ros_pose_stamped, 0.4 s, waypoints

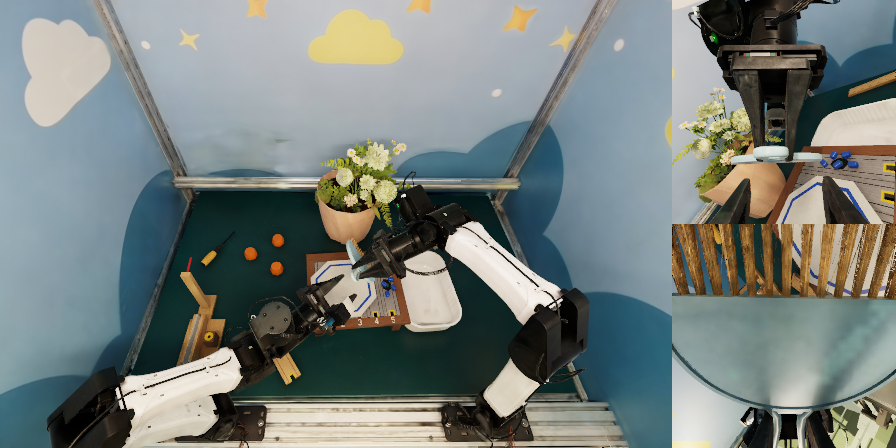R 265 -9 257, -17 81 -57, -57 -55 -61, 24. L 222 27 252, 66 -75 2, -59 -53 -61, 47. Camera -125 58 890, 64 -1 -77, 0 -100 2
right_pose: {position: {x: 0.2653, y: -0.0087, z: 0.2572}, orientation: {x: -0.854, y: 0.231, z: 0.213, w: 0.414}}
right_gripper: {position: 0.0236}
left_pose: {position: {x: 0.2219, y: 0.0268, z: 0.2519}, orientation: {x: 0.508, y: -0.482, z: 0.711, w: 0.069}}
left_gripper: {position: 0.0465}

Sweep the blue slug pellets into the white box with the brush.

right_pose: {position: {x: 0.2653, y: -0.0087, z: 0.2572}, orientation: {x: -0.855, y: 0.230, z: 0.212, w: 0.414}}
right_gripper: {position: 0.0000}
left_pose: {position: {x: 0.2435, y: 0.0018, z: 0.2691}, orientation: {x: 0.497, y: -0.469, z: 0.725, w: 0.084}}
left_gripper: {position: 0.0457}
